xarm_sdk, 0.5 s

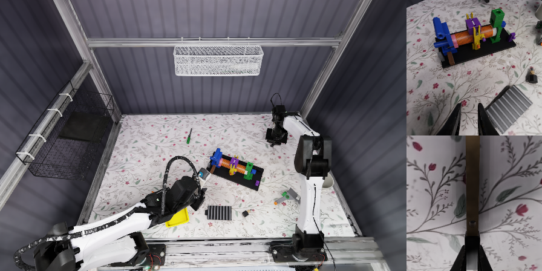R 503 -325 29, 19 -8 -98, -32 -95 1, 15. L 205 59 138, 58 -54 -62, -70 -72 -3, 21. Camera -123 62 872, 63 -1 -78, -2 -100 0
right.set_servo_cartesian([503.0, -325.3, 28.8, 179.1, -11.8, -18.6])
right.set_gripper_position(138)
left.set_servo_cartesian([205.1, 58.5, 137.6, -177.5, -51.8, -46.1])
left.set_gripper_position(188)

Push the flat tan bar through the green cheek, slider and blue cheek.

right.set_servo_cartesian([445.3, -334.9, 96.9, 178.2, -9.8, 3.2])
right.set_gripper_position(0)
left.set_servo_cartesian([205.1, 58.5, 137.5, -177.3, -51.9, -46.3])
left.set_gripper_position(187)
